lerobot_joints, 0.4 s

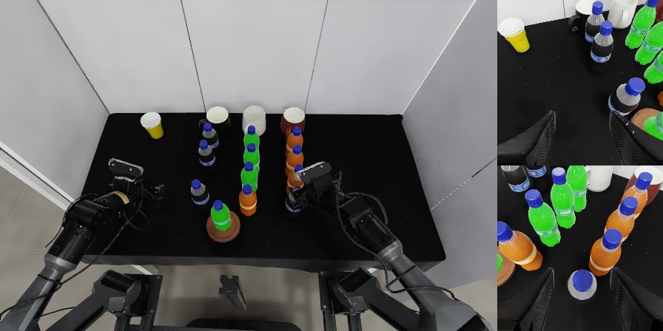R joints 29 54 -43 -4 39 5, 240 -180 207, 65 34 -68, 46 -89 0, 52. L joints -22 45 -44 3 46 -4, 236 229 224, 68 -22 -70, -31 -95 0, 51. Camera -126 -47 912, 52 2 -85, 0 -100 -2
{"right_j1.pos": 29.5, "right_j2.pos": 53.7, "right_j3.pos": -42.9, "right_j4.pos": -4.5, "right_j5.pos": 39.2, "right_j6.pos": 5.3, "right_grip.pos": 53, "left_j1.pos": -22.2, "left_j2.pos": 45.4, "left_j3.pos": -44.4, "left_j4.pos": 3.4, "left_j5.pos": 46.3, "left_j6.pos": -4.1, "left_grip.pos": 52}

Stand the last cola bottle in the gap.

{"right_j1.pos": 29.9, "right_j2.pos": 54.4, "right_j3.pos": -41.9, "right_j4.pos": -4.7, "right_j5.pos": 40.7, "right_j6.pos": 5.8, "right_grip.pos": 53, "left_j1.pos": -22.2, "left_j2.pos": 45.4, "left_j3.pos": -44.4, "left_j4.pos": 3.4, "left_j5.pos": 46.3, "left_j6.pos": -4.1, "left_grip.pos": 53}
